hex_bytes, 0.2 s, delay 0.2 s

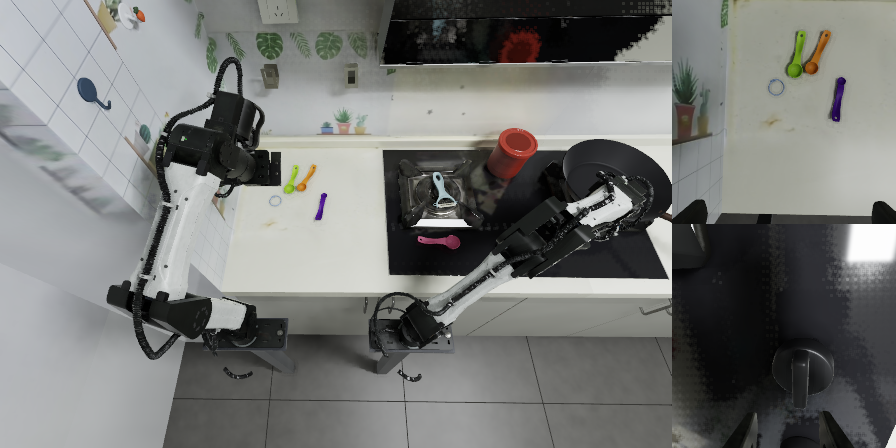R 561 831 404, -1 99 13, -4 13 -99, 37. L -190 583 445, 2 88 48, 100 -2 0, 94. Camera 887, -2 88 48, 100 2 0

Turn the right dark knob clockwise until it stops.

8007FE7FF7FE7FF7F89ED800800800800800800000
